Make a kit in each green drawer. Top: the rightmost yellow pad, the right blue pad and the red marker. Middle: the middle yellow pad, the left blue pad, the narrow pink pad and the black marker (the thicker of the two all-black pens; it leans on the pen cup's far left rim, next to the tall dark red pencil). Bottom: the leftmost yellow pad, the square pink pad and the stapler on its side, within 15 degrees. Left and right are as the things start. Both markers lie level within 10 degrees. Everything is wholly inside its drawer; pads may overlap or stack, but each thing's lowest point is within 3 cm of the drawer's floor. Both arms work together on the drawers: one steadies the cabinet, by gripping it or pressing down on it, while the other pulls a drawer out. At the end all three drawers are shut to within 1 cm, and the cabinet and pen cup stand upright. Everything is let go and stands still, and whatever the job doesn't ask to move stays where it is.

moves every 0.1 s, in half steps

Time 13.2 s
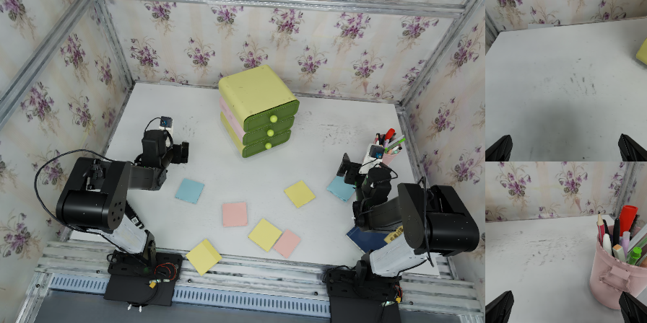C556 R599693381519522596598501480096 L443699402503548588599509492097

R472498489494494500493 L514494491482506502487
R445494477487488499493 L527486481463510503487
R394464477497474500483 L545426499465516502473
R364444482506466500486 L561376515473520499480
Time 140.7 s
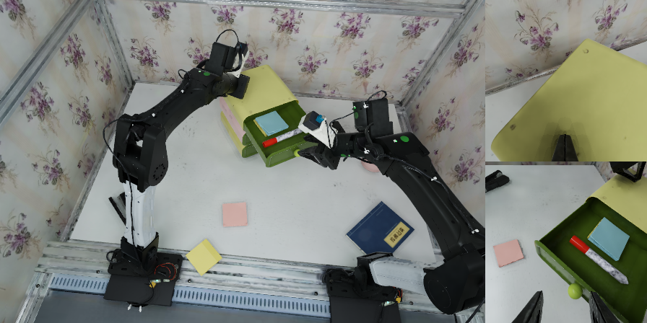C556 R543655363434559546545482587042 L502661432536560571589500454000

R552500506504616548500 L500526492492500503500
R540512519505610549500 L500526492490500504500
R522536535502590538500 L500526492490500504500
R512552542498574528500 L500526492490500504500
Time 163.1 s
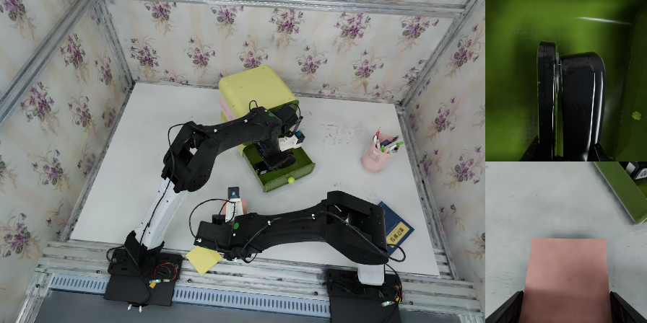C556 R498707336495571570600499508076 L531709384523597509546498411040

R504506499 L513554484499506496490
R504506499 L511540486497506497490
R504506499 L511530486497506497490
R504506499 L511520491497506497518
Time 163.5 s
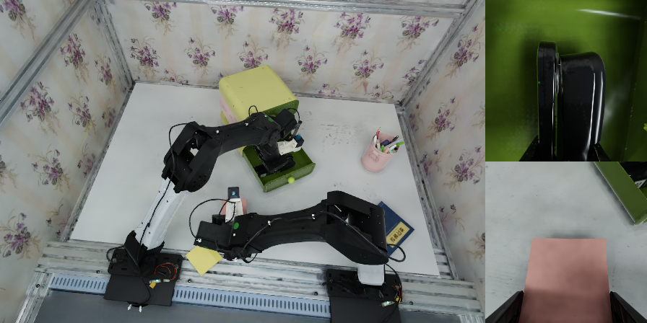C556 R498707336495571570600499508076 L531713384524597510546498411040

R504506499 L508520491497506497518
R503506500 L507520490496506499517
R503506500 L504522487494506500500
R501504499 L501522484493506502500
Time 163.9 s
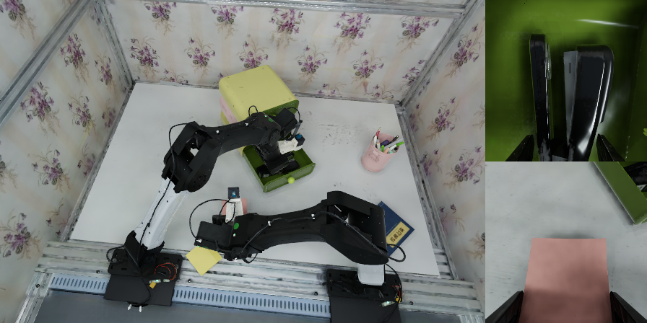C556 R498707336496571570600498508076 L532713385525596511546498411057

R501504499 L501522484493506502500
L501522484493506502500
L500522486493504502500
L498522487494504503500
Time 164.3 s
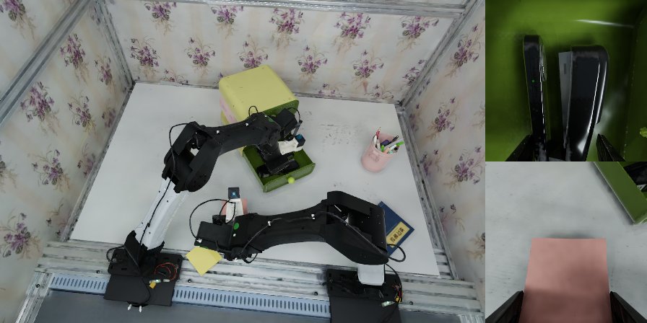C556 R498707336496571570600498508076 L532713384526596509545497411057

L497520489
L497514492
L496508493
L497506494
